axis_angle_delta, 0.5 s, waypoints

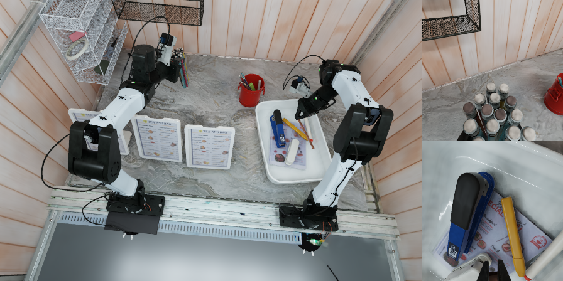R 368 -269 107, -2 31 -95, 52 -81 -28, 9. L 459 196 259, 85 -41 -33, -43 -90 1, 31. Camera -188 38 921, 46 2 -89, 8 -100 2

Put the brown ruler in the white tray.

right position: -2.2 -1.8 -3.7; rotation: -0.48 0.71 -0.51 7.7; gripper: 0.3
left position: 0.0 0.0 0.0; rotation: -0.36 0.51 -0.78 0.1; gripper: 0.0
